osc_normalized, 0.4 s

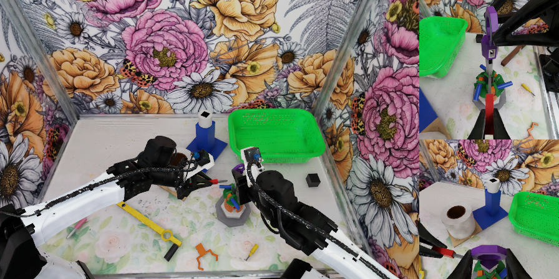R 248 -147 280, 87 34 -35, 36 -93 0, 38. L 243 -54 229, 14 -85 -51, -99 -16 0, 8. Camera -145 -50 876, 65 -1 -76, -2 -100 0

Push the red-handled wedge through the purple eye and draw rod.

[-0.003, -0.002, -0.046, 0.000, 0.000, 0.000, 1.00, 0.000, 0.000, 0.000, 0.000, 0.000, 0.000, 1.00]
